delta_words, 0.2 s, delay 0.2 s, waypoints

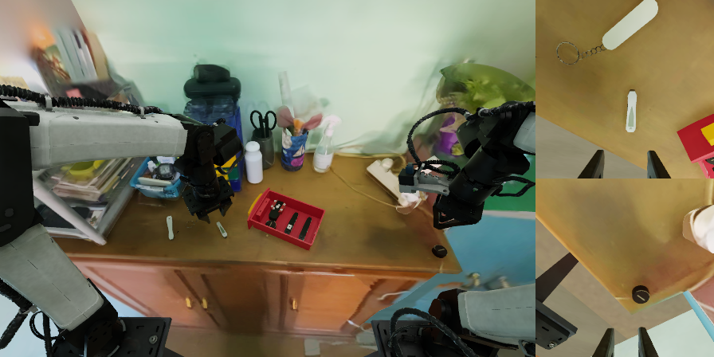R 369 432 281, 0 100 -1, 63 1 78, 19. L -139 479 332, 0 100 0, 85 0 53, 34. Camera 555, -1 72 69, 100 1 0

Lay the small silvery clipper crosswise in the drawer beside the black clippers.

R right 0 tipaway 0 close 1 L right 8 down 24 away 5 tipaway 0 open 1
